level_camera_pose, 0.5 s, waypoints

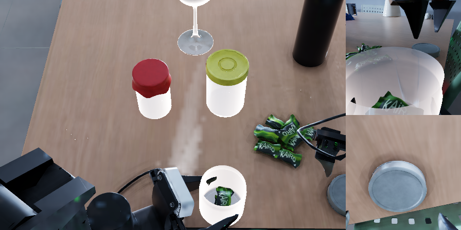R 255 644 332, -4 100 -8, 94 1 -35, 86. L 39 670 317, 92 3 39, 39 1 -92, 69. Camera 705, -4 81 59, 100 5 0
R564661333496600492594501465086 L510667329592503539539501408069

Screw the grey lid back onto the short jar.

R564671333493598482594500465087 L510667329592503539539501408028
